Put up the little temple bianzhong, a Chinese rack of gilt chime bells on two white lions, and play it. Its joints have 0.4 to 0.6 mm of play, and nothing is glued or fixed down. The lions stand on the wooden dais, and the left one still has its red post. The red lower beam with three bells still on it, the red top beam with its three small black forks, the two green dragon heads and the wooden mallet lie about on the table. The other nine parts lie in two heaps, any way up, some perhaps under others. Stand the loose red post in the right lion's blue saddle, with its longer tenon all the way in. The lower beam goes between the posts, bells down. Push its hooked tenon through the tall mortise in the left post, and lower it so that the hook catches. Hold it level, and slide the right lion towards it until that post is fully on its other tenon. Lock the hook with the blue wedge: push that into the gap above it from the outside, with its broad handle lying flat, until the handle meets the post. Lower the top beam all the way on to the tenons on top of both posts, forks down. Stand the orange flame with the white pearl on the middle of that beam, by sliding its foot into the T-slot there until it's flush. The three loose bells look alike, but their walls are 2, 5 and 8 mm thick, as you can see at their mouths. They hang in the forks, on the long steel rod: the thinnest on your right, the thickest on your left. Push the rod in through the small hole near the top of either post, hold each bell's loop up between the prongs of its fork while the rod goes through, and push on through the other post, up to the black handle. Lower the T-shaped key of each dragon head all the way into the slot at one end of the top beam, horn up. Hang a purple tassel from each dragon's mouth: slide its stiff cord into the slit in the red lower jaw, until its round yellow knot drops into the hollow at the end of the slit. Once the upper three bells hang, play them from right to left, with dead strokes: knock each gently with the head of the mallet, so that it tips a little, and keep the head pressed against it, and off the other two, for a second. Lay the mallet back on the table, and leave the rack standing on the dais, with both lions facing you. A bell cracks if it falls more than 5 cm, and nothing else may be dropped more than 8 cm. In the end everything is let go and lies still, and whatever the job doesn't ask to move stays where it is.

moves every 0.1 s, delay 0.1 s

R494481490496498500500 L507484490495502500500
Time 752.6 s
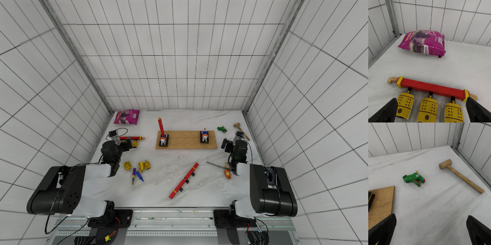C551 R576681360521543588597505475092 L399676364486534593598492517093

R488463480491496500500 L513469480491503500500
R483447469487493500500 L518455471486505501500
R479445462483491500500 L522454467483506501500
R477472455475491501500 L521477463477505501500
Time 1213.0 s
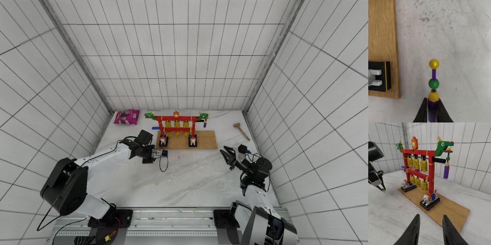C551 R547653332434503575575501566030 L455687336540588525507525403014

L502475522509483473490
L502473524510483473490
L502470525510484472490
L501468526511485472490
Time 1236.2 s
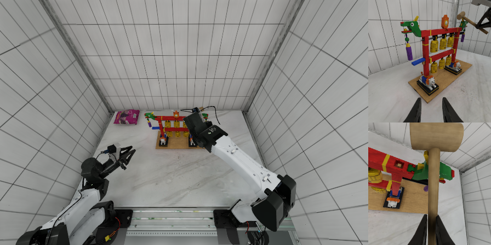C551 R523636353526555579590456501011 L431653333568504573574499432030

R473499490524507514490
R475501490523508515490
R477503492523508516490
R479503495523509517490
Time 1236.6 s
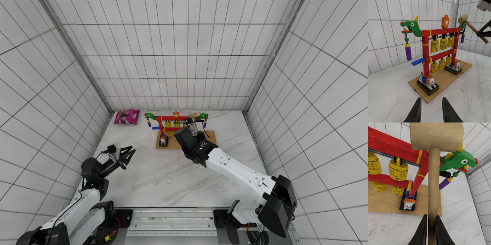C551 R512644347521546586593464497011 L431653333568504573574499432030

R478507495522509517490
R480512498520508516490
R481519501518508515490
R484526502515508513490
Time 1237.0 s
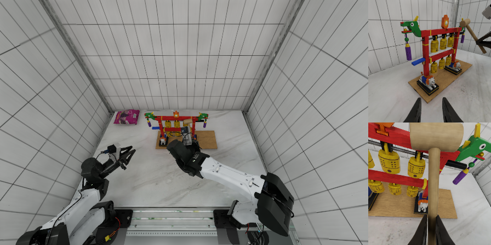C551 R506652345518538591596474493011 L431653333568504573574499432030

R486528501514507512490
R487527499514507512490
R490526498513506512490
R494514500512506511490
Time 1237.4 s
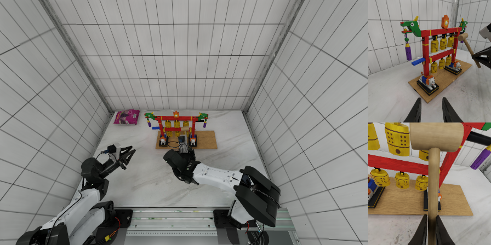C551 R500667343516534593597479491011 L431653333568504573574499432030

R497511502512506511490
R498508503511506511490
R499512502510506509490
R500512501509505508490
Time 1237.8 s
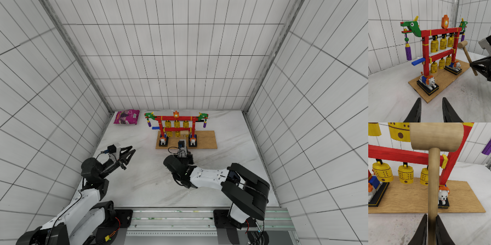C551 R499673343515531594598485489011 L431653333568504573574499432030

R501504501508506507490
R502498506508506506490
R503493509507506506490
R504494511506505504490
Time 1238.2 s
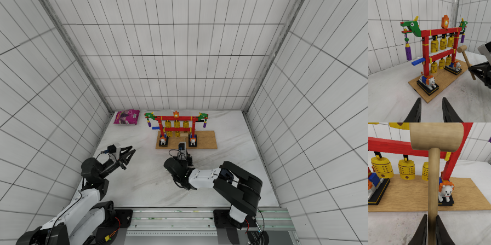C551 R498675343514529595599488489011 L431653333568504573574499432030

R504494512505505503490
R505495514505505502490
R504496514504504502490
R502495513504503502490
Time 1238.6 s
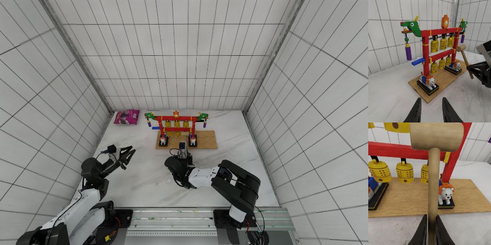C551 R500676346516528595598489487011 L431653333568504573574499432030

R500494510504503503490
R499493508504503503490
R499494506504503503490
R500494506504503503490
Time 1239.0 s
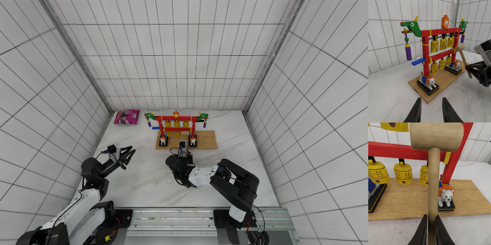C551 R500676347516528595599489487011 L431653333568504573574499432030

R500494506504503503490
R501494505504503502490
R501495505503503502490
R502495503503503501490
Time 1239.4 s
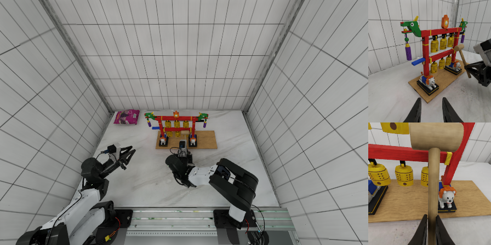C551 R499675348515527595599491487011 L431653333568504573574499432030

R502496502502503501490
R503498500
R502499500
hold
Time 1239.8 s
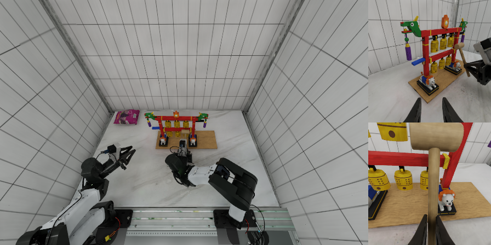C551 R499674348517525595598492484011 L431653333568504573574499432030

hold
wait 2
R501501505
R501501510
R501502509
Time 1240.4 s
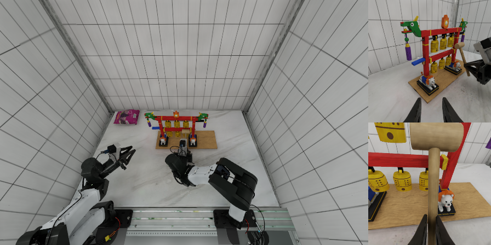C551 R500674350519524595598492482011 L431653333568504573574499432030

R498502510
R495502509499497500490
R494501511499497500490
R495501511499497500490
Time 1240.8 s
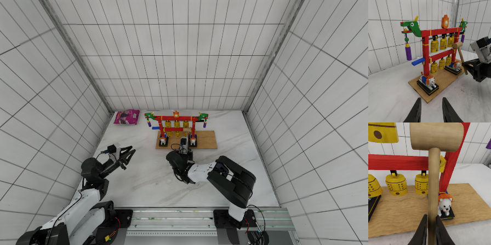C551 R501674353521525595598491481011 L431653333568504573574499432030

R495501510499497500490
R495501510499496500490
R494501508499496501490
R494500506500496501490
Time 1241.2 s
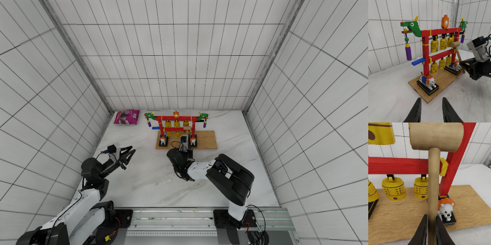C551 R502674356521525594598491480011 L431653333568504573574499432030

R493500503500496501490
R493500502500496501490
R494500501500497500490
R494500501500497500490
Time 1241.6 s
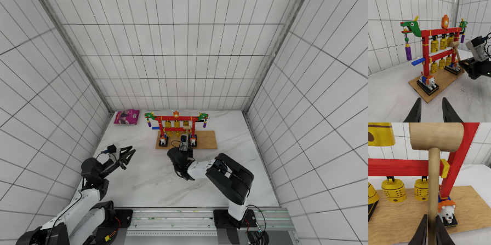C551 R501674356520525595598491482011 L431653333568504573574499432030

R495501501
R496500501
R498500500
hold
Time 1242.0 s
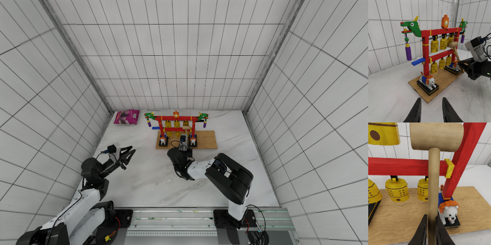C551 R500674356518525595598491483011 L431653333568504573574499432030

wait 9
R500500496
R499500493
R500501490
R501501487
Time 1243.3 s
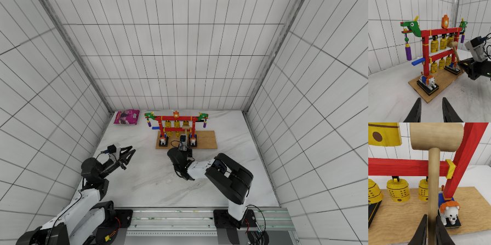C551 R500674356518525595598492484011 L431653333568504573574499432030

R498501482
R495500479
R484498484
R478496490
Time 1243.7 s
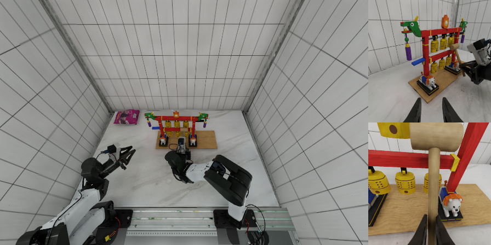C551 R496676351516526595599491486011 L431653333568504573574499432030

R482495496
R484499500
R488504501499503497490
R488504502499502497490
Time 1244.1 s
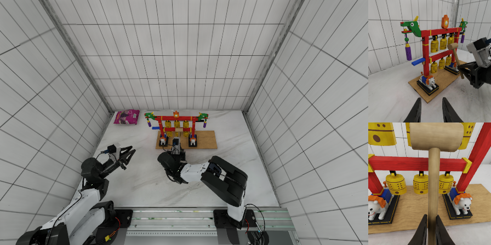C551 R488674352516525596599493485011 L431653333568504573574499432030

R493503505499502498490
R500502506499502498490
R503502508499502498490
R503502506
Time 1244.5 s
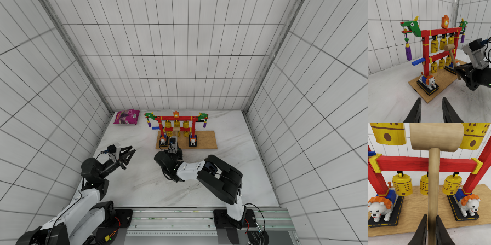C551 R486674353516525595599493485011 L431653333568504573574499432030

R503502508
R502502509
R501502511
R500502510
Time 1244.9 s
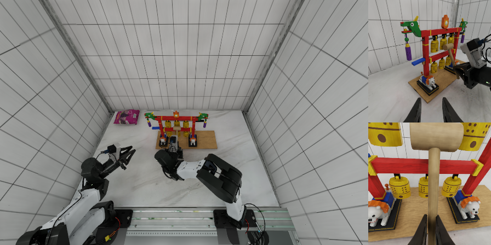C551 R487674355518525595598492484011 L431653333568504573574499432030

R500502507
R499501504
R499500503
R499500503
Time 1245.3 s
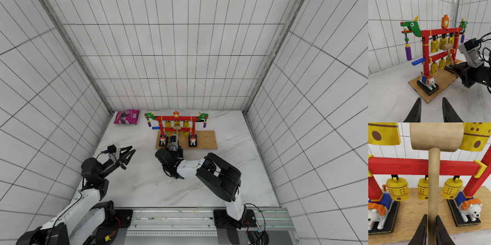C551 R487674356518525595598491484011 L431653333568504573574499432030

R499500503
R499500503
R500501502
hold
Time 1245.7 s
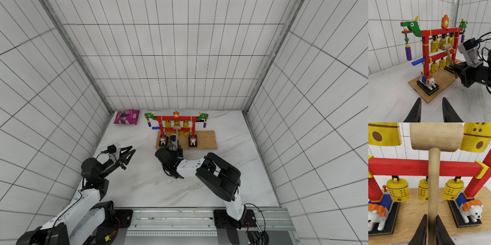C551 R487674357518525595598491484011 L431653333568504573574499432030

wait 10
R499500496
R499500493
R499500490
R500501487
R496501481
R494500476
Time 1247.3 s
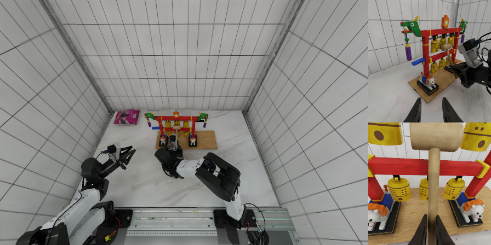C551 R485675356517526595599492485011 L431653333568504573574499432030

R484500480
R477498486
R481496493502503500490
R484500497501503499490
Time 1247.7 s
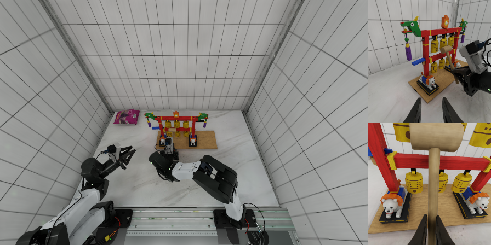C551 R477674352515525596599494486011 L431653333568504573574499432030

R489503498500503497490
R487502500500503497490
R493500502500502497490
R499500503500502497490
